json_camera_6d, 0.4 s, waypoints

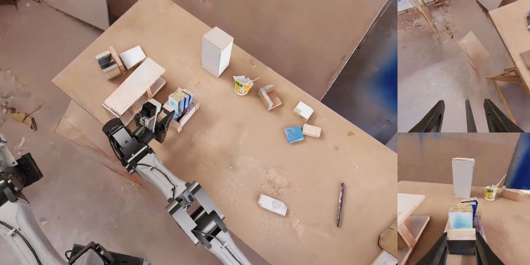R -99 -67 1068, 59 -69 42, 81 53 -26, 36. L -452 90 881, -27 -17 95, 88 -45 17, 57. Camera 1060, 0 -36 -93
{"right": {"position": [-0.099, -0.067, 1.068], "rotation": [0.048, -0.494, -0.868, 0.807, 0.531, -0.258], "gripper": 0.036}, "left": {"position": [-0.452, 0.090, 0.881], "rotation": [-0.398, -0.878, -0.266, 0.878, -0.448, 0.168], "gripper": 0.057}}

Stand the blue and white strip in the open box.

{"right": {"position": [-0.099, -0.067, 1.072], "rotation": [0.047, -0.484, -0.874, 0.790, 0.553, -0.264], "gripper": 0.025}, "left": {"position": [-0.452, 0.090, 0.881], "rotation": [-0.397, -0.878, -0.266, 0.879, -0.448, 0.167], "gripper": 0.057}}
